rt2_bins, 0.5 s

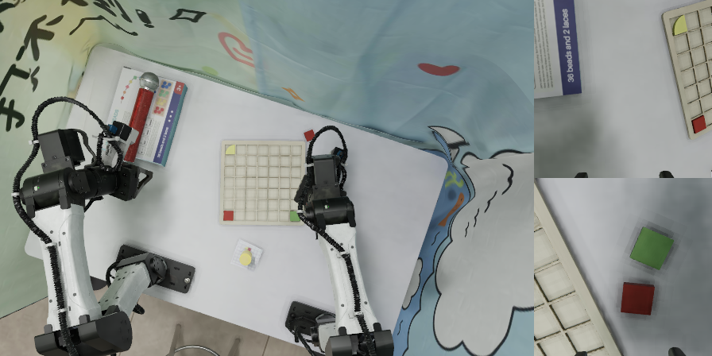R 319 -95 70, 19 3 -98, -8 -100 -4, 44. L 230 292 172, 31 -33 -89, 0 -94 34, 39. Camera 272 18 1034, 4 1 -100, 31 -95 0

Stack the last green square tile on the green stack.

0 149 124 117 130 125 85 135 128 128 128 128 128 128 148
